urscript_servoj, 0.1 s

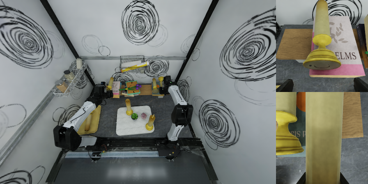R joints 0 105 98 -56 2 3, 450 -307 191, 44 -3 -90, -6 -100 0, 40. L joints -12 79 66 -24 -11 -8, 406 253 246, 80 4 -60, 5 -100 0, 89. Camera -110 -40 885, 63 -1 -78, -1 -100 0
servoj([-0.0035, 1.8370, 1.7054, -0.9787, 0.0329, 0.0577]) # right
rq_move(141) # right
servoj([-0.2132, 1.3821, 1.1478, -0.4232, -0.1957, -0.1432]) # left
rq_move(2) # left

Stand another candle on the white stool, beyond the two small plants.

servoj([-0.0144, 1.8176, 1.7716, -1.0605, -0.1198, 0.1826]) # right
rq_move(186) # right
servoj([-0.2132, 1.3819, 1.1478, -0.4250, -0.1957, -0.1432]) # left
rq_move(0) # left
